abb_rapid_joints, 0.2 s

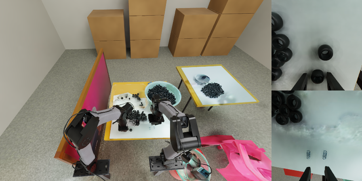R joints 5 87 54 -58 -6 2, 238 -184 58, -2 11 -99, 6 -99 -11, 24. L joints -39 101 60 -45 5 50, 232 28 18, -1 -10 -100, -100 0 1, 33. Camera -130 -35 831, 67 -4 -74, -6 -100 0
T_ROB_R: MoveAbsJ [5.5,86.6,54.4,-57.8,-5.7,2.4], vmax, fine, tool0;
T_ROB_R: g_MoveTo 23.7;
T_ROB_L: MoveAbsJ [-39.2,100.9,59.9,-45.2,5.1,50.5], vmax, fine, tool0;
T_ROB_L: g_MoveTo 32.8;

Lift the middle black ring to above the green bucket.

T_ROB_R: MoveAbsJ [7.3,85.4,48.3,-51.2,0.6,6.2], vmax, fine, tool0;
T_ROB_R: g_MoveTo 23.9;
T_ROB_L: g_MoveTo 33.8;
